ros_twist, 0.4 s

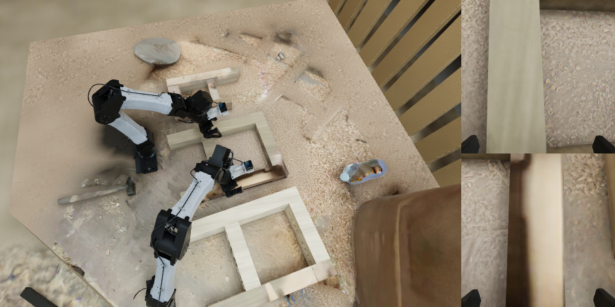R 357 59 74, 53 2 -85, 7 -100 2, 94. L 330 324 81, 59 -7 -81, 1 -100 9, 94. Camera 242 -306 1106, 10 43 -90, 97 -23 0

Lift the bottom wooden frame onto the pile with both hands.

right_twist: {linear: {x: 0.000, y: -0.001, z: -0.005}, angular: {x: -0.01, y: 0.00, z: 0.00}}
right_gripper: {position: 0.095}
left_twist: {linear: {x: 0.000, y: 0.001, z: 0.002}, angular: {x: 0.00, y: 0.00, z: 0.01}}
left_gripper: {position: 0.095}
